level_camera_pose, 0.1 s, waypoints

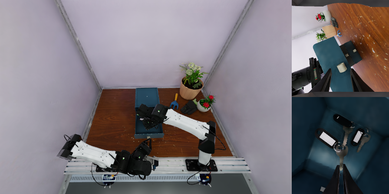R 20 667 329, -14 95 29, 89 -1 46, 7. L 9 683 218, 46 35 82, -47 87 -11, 46. Camera 867, 0 76 65, 100 1 0
R505667332486595529589499546007 L502671304546535582453587489046

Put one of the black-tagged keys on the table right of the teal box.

R505662335485594529589499547003 L502671304546536581453587488047
